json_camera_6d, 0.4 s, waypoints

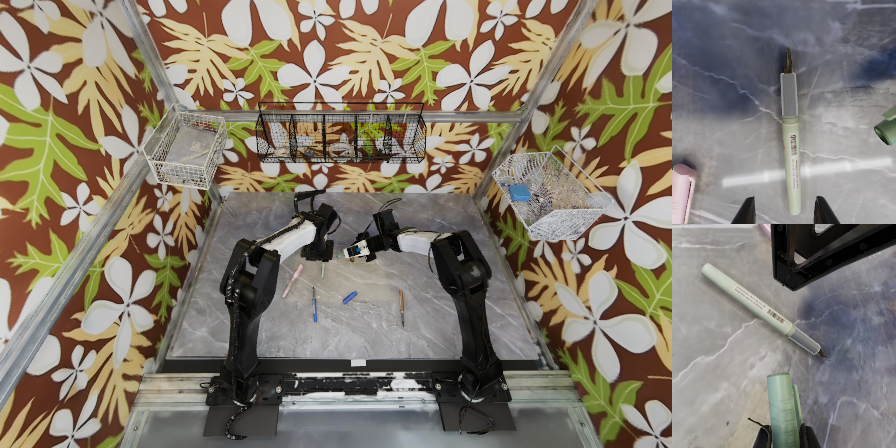R 43 103 998, -81 31 50, -30 -95 10, 12. L -56 119 957, 5 47 88, 99 6 -9, 29. Camera 884, 0 -63 -78
{"right": {"position": [0.043, 0.103, 0.998], "rotation": [-0.504, 0.069, -0.861, -0.300, -0.949, 0.099], "gripper": 0.012}, "left": {"position": [-0.056, 0.119, 0.957], "rotation": [0.099, -0.878, 0.468, 0.994, 0.063, -0.090], "gripper": 0.029}}

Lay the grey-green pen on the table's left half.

{"right": {"position": [0.048, 0.092, 0.970], "rotation": [-0.430, 0.174, -0.886, -0.295, -0.954, -0.044], "gripper": 0.000}, "left": {"position": [-0.049, 0.116, 0.967], "rotation": [0.045, -0.880, 0.473, 0.999, 0.033, -0.033], "gripper": 0.030}}
